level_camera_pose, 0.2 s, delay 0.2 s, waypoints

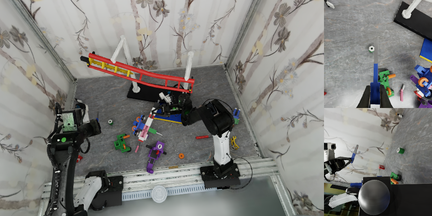R -61 826 458, -99 5 -9, 2 94 33, 19. L -329 722 333, 3 79 61, 97 -18 18, 14. Camera 961, -2 86 51, 100 2 0
R485707364401505491502594533019 L418681333503579561597482518014

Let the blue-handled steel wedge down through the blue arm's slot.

R485707364401506491502594533004 L427680332516591539585467541001
